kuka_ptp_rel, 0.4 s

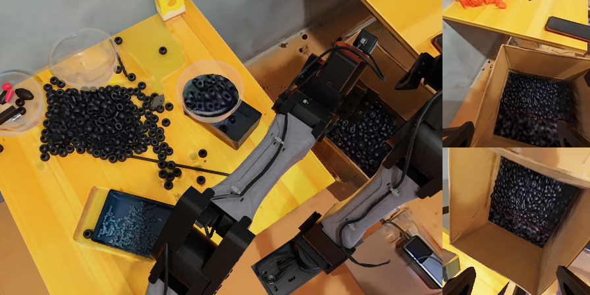R joints -79 110 92 -74 -19 -18, 122 -536 117, 32 11 -94, -83 -45 -33, 91. L joints -70 140 124 -21 0 -1, 228 -426 127, 27 -73 -62, -94 -34 -1, 91. Camera 15 -12 810, 30 -19 -93, -54 -84 0

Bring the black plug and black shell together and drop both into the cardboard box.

R: PTP_REL {A1 0.05, A2 0.07, A3 0.11, A4 0.05, A5 0.00, A6 0.05}
R: GRIP(92.0)
L: PTP_REL {A1 0.05, A2 0.21, A3 -0.01, A4 0.06, A5 0.13, A6 -0.15}
L: GRIP(92.0)
